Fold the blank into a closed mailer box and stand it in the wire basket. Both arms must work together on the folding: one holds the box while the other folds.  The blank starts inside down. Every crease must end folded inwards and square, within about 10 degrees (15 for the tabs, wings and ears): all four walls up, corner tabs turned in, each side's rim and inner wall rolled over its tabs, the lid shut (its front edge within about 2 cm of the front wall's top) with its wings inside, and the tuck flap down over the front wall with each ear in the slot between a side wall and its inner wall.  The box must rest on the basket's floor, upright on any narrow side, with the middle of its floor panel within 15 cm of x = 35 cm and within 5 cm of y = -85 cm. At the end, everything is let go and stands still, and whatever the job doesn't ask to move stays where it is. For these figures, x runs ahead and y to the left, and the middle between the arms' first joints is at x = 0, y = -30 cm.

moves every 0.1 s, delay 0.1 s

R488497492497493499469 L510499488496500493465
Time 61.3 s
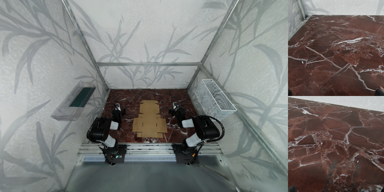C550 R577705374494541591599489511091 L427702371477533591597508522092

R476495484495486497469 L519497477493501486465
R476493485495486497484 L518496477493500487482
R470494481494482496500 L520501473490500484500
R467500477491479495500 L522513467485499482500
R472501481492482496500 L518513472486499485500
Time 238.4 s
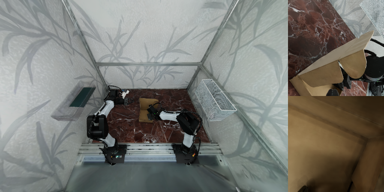C550 R517720357486588546595498533066 L471668368590534526543433440000

R511509492496500495500 L497495500500502497500
R511508492496500494500 L497495501500502497500
R510509491496500494500 L497495501500501497500
R510509491496500494500 L496495501500501497500
R511509492496500495500 L497496502
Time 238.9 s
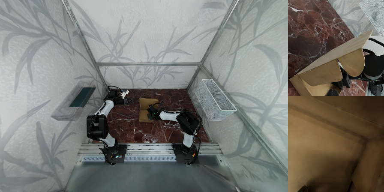C550 R517720357486588546595498533066 L471667368591533526542433439000

R511508492497500495500 L498498502
R511509492496500494500 L500501501
R510509492496500495500 L500503500
R511509492496500495500 L500503500
R510509492496500494500
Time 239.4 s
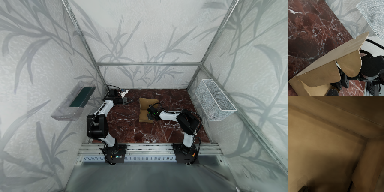C550 R517720357486588546595498533066 L471666369592531525540432439000

R510508491497500495500
R510508492497500495500
R511509492496500495500 L502499500493495500540
R511509492496500494500 L504496500487489499540
R511509491496500494500 L505494500482485498540
R510509492496500495500 L505492499480482499531
R511509492496500494500 L507488500480481499522
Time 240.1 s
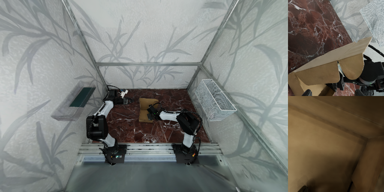C550 R517720357486588546595498533066 L471665369590533529544423454063

R510509491497500494500 L507490500479479499507
R510509491496500494500 L506492501477478499500
R511509492496500495500 L505494501477478499500
R512509493496501495500 L504494502477478499500
R511509492497500494500 L504492502477477499500
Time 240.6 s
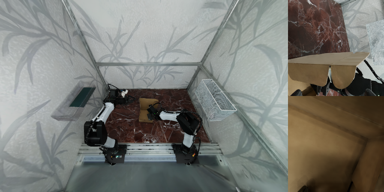C550 R517720357486588546595498533066 L474662368583541537549414487070

R510508492497500494500 L504489501478477499500
R511509492496500495500 L503485502479477499500
R511509492496500495500 L502484502479477499500
R511508492496500495500 L502485501479477499500
R510508492497500495500 L502487499478477499500
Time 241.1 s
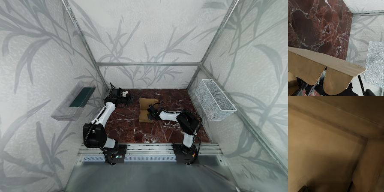C550 R517720357486588546595498533066 L477660369575552542545415526070

R511509492496500494500 L502488498478476500500
R511509492496500494500 L501489498478476500500
R510509492496500495500 L501491499478476500500
R510509492496500495500 L501495499477476500500
R510509492496500495500 L503499500476477500500
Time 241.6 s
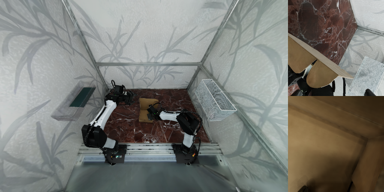C550 R517720357486588546595498533066 L479654368567560543536423552070

R511509491496500494500 L508504499477478500500
R510508491497500495500 L513507498478479500500
R511508492497500495500 L516508497480480500500
R511509492496500495500 L517507498481480501500
R511509492496500494500 L517506499482479501500
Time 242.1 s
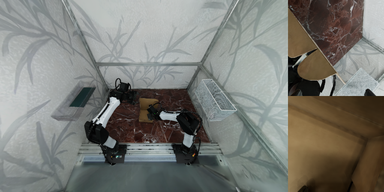C550 R517720357486588546595498533066 L487655368560570538523439576070

R510509491496500494500 L517505499482479501500
R510509491496500495500 L514512502487483501500
R511509492496500495500 L511519505492487502500
R511508492497500495500 L505517504496491502500
R511508492497500494500 L505519506498493502500
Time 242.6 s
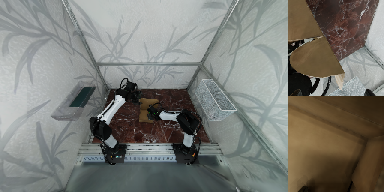C550 R517720357486588546595498533066 L494658367556575534512452587070

R510509491496500494500 L506519507499495502500
R511509492496500495500 L508520507500496503500
R511509492496500495500 L506516506500496503500
R511508492497500494500 L505514505501496503500
R511509492496500494500 L504512505501496502500
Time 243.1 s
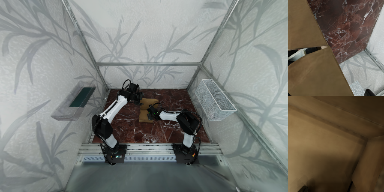C550 R517720357486588546595498533066 L496663369556576534511453587070

R511509492496500495500 L505514505501496502500
R511509492496500494500 L505515505500496502500
R510509491496500495500 L505515505500496503500
R510509492497500495500 L505515504500496503500
R510509491496500495500 L503512503501497503500
